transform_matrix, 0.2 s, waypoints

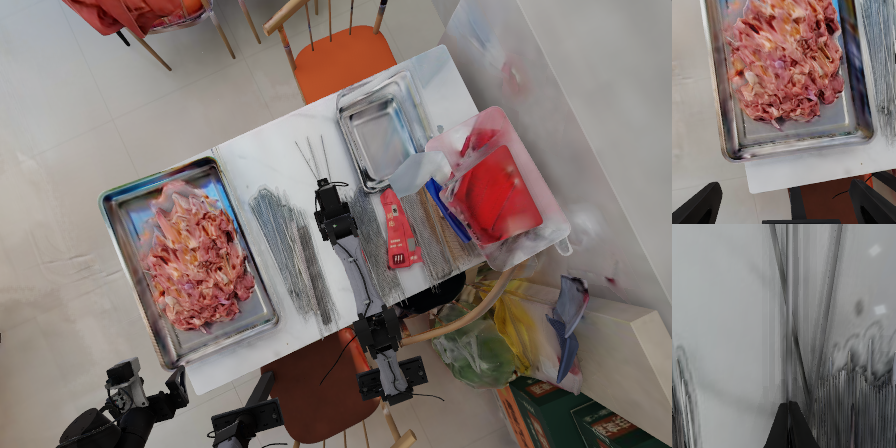R 543 -190 30, 26 2 -97, 4 -100 -1, 2. L 275 271 314, 44 -1 -90, -1 -100 1, 92. Camera 454 -176 1031, 5 -2 -100, -27 -96 0
right matrix: 0.965 0.041 0.259 0.543 0.036 -0.999 0.023 -0.190 0.259 -0.013 -0.966 0.030; gripper: 0.002
left matrix: 0.896 -0.011 0.444 0.275 -0.006 -1.000 -0.012 0.271 0.444 0.008 -0.896 0.314; gripper: 0.092

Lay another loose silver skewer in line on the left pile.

right matrix: 0.956 0.041 0.292 0.548 0.037 -0.999 0.022 -0.189 0.293 -0.011 -0.956 0.047; gripper: 0.000
